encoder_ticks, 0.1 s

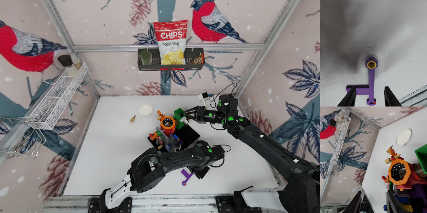R joints 17 81 63 -9 -46 42, 352 -76 268, 38 87 -31, 31 -43 -85, 39. L joints -71 131 109 -69 0 -25, 146 -113 39, -1 0 -100, -73 -69 1, 41. Camera -51 62 798, 65 0 -76, -1 -100 -1
2238,2969,2767,1949,1528,2525,39,1236,3537,3293,1267,2051,1765,41

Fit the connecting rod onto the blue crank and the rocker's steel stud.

2238,2969,2767,1949,1528,2525,40,1235,3550,3267,1303,2049,1770,41
